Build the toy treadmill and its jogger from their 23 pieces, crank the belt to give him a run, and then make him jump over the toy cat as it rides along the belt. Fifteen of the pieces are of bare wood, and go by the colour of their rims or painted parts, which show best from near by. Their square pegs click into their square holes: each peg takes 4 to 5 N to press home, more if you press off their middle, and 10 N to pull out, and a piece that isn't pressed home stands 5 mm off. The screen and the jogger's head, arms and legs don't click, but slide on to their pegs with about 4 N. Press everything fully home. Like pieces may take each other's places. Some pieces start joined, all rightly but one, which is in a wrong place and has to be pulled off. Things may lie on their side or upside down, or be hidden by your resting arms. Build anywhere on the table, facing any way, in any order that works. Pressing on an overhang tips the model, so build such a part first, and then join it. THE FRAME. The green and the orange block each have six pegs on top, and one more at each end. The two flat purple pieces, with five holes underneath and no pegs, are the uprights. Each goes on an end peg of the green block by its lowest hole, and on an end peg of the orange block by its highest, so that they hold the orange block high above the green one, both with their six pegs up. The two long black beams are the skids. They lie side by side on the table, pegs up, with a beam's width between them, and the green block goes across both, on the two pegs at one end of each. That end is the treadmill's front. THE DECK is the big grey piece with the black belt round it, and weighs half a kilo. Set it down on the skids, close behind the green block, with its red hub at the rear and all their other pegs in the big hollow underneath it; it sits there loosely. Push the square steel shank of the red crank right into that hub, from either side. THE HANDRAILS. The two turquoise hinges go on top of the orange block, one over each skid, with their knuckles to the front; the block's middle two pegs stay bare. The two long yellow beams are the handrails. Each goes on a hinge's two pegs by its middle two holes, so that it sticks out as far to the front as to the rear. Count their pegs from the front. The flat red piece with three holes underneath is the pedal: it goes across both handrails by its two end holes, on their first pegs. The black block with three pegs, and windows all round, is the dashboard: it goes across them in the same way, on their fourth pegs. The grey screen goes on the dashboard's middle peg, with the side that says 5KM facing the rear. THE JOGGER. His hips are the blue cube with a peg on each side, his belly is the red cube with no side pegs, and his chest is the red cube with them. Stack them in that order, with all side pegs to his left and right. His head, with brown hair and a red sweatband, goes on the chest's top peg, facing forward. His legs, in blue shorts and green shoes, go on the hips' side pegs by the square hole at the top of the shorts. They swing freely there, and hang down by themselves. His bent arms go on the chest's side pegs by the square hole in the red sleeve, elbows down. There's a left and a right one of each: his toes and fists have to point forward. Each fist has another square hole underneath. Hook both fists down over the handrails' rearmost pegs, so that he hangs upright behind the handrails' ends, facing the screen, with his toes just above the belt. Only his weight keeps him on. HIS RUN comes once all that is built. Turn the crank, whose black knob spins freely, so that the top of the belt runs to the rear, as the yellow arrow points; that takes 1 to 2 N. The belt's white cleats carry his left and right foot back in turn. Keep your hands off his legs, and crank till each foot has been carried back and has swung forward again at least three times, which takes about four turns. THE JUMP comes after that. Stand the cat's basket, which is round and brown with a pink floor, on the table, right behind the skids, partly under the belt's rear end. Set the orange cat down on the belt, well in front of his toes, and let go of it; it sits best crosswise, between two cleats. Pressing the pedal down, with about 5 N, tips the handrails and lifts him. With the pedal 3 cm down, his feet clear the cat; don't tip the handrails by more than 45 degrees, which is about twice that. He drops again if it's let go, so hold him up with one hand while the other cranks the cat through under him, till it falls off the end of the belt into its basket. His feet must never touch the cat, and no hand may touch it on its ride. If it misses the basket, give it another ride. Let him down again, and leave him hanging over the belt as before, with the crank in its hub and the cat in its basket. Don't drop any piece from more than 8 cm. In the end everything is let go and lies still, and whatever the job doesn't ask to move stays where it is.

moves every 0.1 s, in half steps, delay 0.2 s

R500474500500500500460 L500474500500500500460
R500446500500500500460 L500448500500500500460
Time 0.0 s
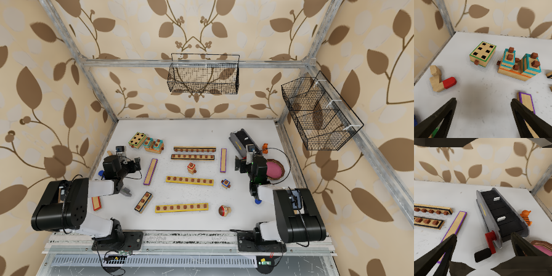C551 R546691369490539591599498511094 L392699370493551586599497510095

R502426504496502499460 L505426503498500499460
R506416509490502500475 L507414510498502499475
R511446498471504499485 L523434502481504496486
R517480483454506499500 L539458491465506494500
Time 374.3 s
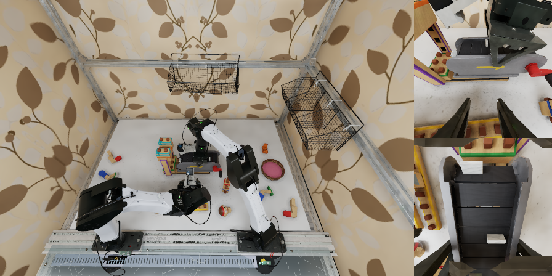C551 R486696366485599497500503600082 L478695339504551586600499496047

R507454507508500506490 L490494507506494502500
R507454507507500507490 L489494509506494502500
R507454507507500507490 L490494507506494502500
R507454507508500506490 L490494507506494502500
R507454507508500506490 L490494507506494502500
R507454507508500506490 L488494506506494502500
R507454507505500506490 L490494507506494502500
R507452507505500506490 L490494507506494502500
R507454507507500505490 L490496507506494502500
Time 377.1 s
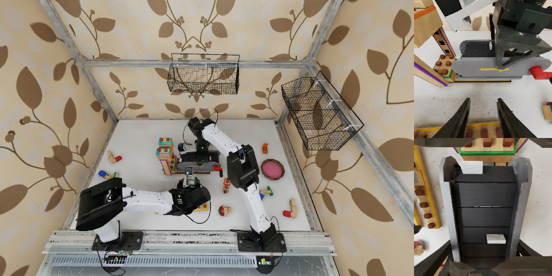C551 R486694367485599497500503600082 L477694340502549587600500498047

R502428504512498511490
R500440503510498510490
R500448503509500509490
R499454502507500507490
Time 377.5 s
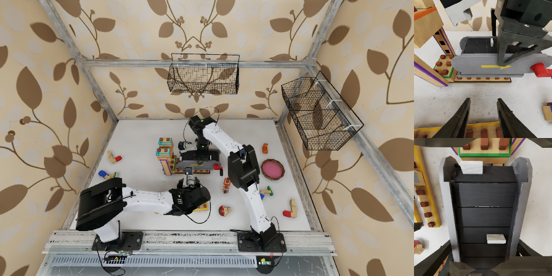C551 R487693367484599498500502600082 L476694340502549587600500498047

R499460502507500507490
R500464500505500506490
R500470500504500505490
R500474500504500505490
R502474501504500505490
R503472502504502505490
R502470504504502505490
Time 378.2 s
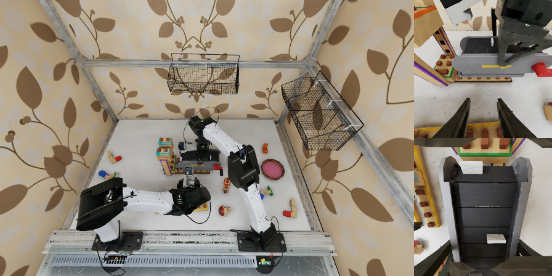C551 R487694367484599498500502600082 L476694340501549587600500498047

R500468503505502506490
R500468503505500506490
R500468503505500506490
R502464504505500506490
R501464506505502506490
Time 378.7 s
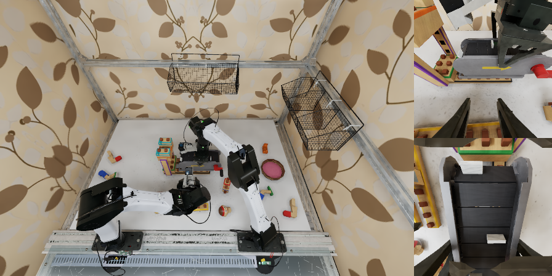C551 R487695367485599497500503600082 L476694340501549587600500498047

R501464506505502506490
R500464503505500506490
R500464503505500506490
R500464503505500506490
R502464504505502506490
R502464504505502506490
R500464503505500506490
R500464503505500506490
R500464503505500506490
R501444506509502509490
R503426507510502510490
R503426507510502510490
R501428506510502510490
R498432506510502510490
R499436504510502510490
R499442504509502509490
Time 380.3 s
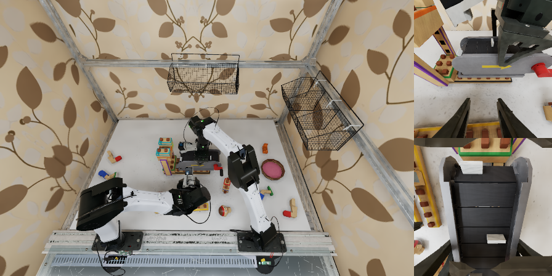C551 R487694367484599498500503600082 L476694340501549587600500498047

R499450504509500509490
R499456504507500507490
R499460504507500507490
R500466503505500506490
R500472503505500506490
R500472503504502505490
R500470503504502505490
R500466503505502506490
R501466506505500506490
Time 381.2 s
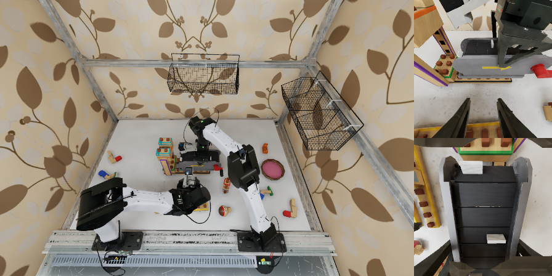C551 R487694367485599497500503600082 L476694340501549587600500498047

R502466504505500506490
R502466504505500506490
R500466503505502506490
R500466503505502506490
R500464503505500506490
R502462504505500506490
R502462504505500506490
R502462504505502506490
